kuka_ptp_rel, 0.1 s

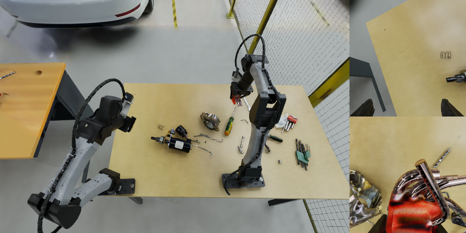R joints -5 125 120 -88 -7 -9, 409 -328 148, -3 13 -99, 6 -99 -14, 45. L joints -24 54 62 -56 -7 10, 247 223 259, 66 -16 -74, -44 -87 -21, 73. Camera -185 38 957, 52 -3 -86, -5 -100 1

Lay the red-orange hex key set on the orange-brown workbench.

R: PTP_REL {A1 3.44, A2 -1.76, A3 -2.43, A4 1.84, A5 -1.29, A6 6.65}
R: GRIP(0.0)
L: PTP_REL {A1 -3.17, A2 -0.70, A3 -2.26, A4 2.81, A5 -1.72, A6 0.98}
L: GRIP(62.5)
